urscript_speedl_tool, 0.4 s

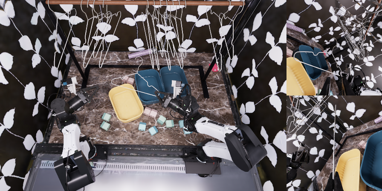R 73 744 434, -80 3 61, 41 76 50, 3. L -231 690 432, 72 -5 69, 29 -88 -38, 19. Camera 961, 0 87 49, 100 0 0

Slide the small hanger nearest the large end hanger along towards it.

speedl(in_tool([-0.003, -0.115, 0.047, -0.42, 0.38, -0.94]), a=5) # right
rq_move(255) # right
speedl(in_tool([0.107, 0.139, -0.112, 0.45, 0.91, 1.49]), a=5) # left
rq_move(203) # left
